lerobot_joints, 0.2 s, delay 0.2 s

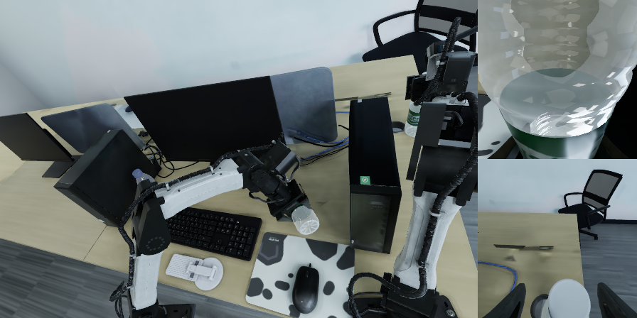R joints -29 116 85 14 -19 -5, 553 -552 209, 95 -15 -28, -16 -99 -2, 73. L joints -56 127 109 -54 17 -75, 240 -134 82, -8 -41 -91, 29 -88 37, 57. Camera -148 -180 710, 70 26 -67, 5 -95 -32
{"right_j1.pos": -28.7, "right_j2.pos": 116.4, "right_j3.pos": 85.3, "right_j4.pos": 13.9, "right_j5.pos": -18.6, "right_j6.pos": -4.8, "right_grip.pos": 78, "left_j1.pos": -56.2, "left_j2.pos": 127.2, "left_j3.pos": 109.1, "left_j4.pos": -54.1, "left_j5.pos": 16.7, "left_j6.pos": -74.5, "left_grip.pos": 60}

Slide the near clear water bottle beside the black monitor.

{"right_j1.pos": -28.7, "right_j2.pos": 116.2, "right_j3.pos": 85.5, "right_j4.pos": 13.6, "right_j5.pos": -18.1, "right_j6.pos": -5.0, "right_grip.pos": 76, "left_j1.pos": -56.2, "left_j2.pos": 127.1, "left_j3.pos": 109.3, "left_j4.pos": -55.7, "left_j5.pos": 15.9, "left_j6.pos": -74.3, "left_grip.pos": 17}
